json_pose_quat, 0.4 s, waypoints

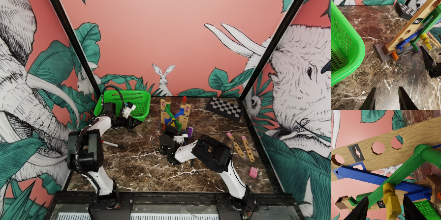R 386 7 143, 96 -26 -1, 6 27 -96, 51. L 398 216 142, 38 -76 -53, -63 -63 45, 32. Camera -122 54 879, 64 0 -77, 1 -100 1
{"right": {"position": [0.386, 0.007, 0.143], "rotation": [0.500, -0.350, 0.619, -0.494], "gripper": 0.051}, "left": {"position": [0.398, 0.216, 0.142], "rotation": [0.358, 0.843, -0.237, 0.324], "gripper": 0.032}}

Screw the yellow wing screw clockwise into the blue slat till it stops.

{"right": {"position": [0.387, 0.008, 0.140], "rotation": [0.229, -0.590, 0.402, -0.662]}, "left": {"rotation": [0.358, 0.842, -0.238, 0.325]}}
